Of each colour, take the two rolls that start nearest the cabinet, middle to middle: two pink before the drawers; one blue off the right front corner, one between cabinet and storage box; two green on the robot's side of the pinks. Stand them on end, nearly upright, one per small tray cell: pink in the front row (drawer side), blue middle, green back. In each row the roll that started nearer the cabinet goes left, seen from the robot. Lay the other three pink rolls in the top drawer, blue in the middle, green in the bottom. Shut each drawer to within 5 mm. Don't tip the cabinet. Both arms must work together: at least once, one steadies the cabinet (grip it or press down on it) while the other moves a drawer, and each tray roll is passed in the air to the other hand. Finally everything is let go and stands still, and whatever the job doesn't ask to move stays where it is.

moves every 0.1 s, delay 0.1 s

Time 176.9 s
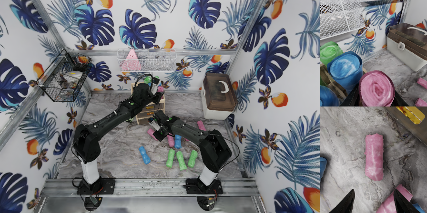C552 R496707349473593523566500575061 L499649397557532576580501440042

R482517517511499512500 L501494501
R478514521510499511500 L498490498
R480521519506499508500 L495488495
R487525512503499504500 L489480485
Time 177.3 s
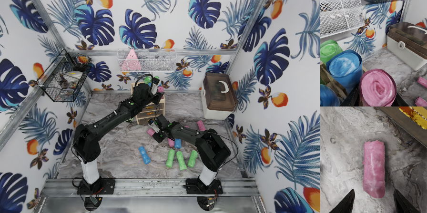C552 R492713353466589531566499576061 L499650396556533576580501440042

R491523508502499503500 L483471477503500498500
R494517505502499503500 L480462472504500497500
R496515503501499503500 L479458470504500497500
R498513500 L483465470502500496525
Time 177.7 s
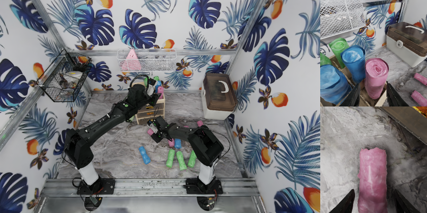C552 R490719356465588532566499576061 L493642388557531576580501440042

R499511499 L486476470500501496525
R500508498500499502460 L491488470498501496513
R500506498500499501460 L495493469497502495500
R501506497500499501460 L501493466498502494500
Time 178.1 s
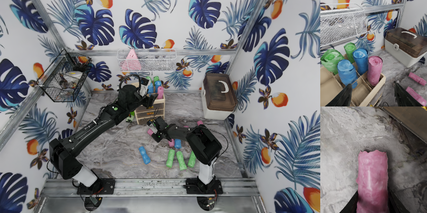C552 R489721356464588532565499576028 L487636379558530576580499440066

R502506497500499501472 L503490465498502493500
R502506497500499501474 L505488465499502492500
R502506497500499501474 L504487467499501492500
R504498495499499501474 L505489469499500492500
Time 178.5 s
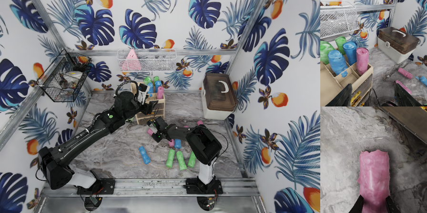C552 R489721356464587532565499576027 L488635366563529572576493436066

R506490493 L507489470499499492500
R509476491500499502490 L510491476499499492500
R512462489501499504490 L512492481499499492500
R510459491503498505490 L509492490500498493500
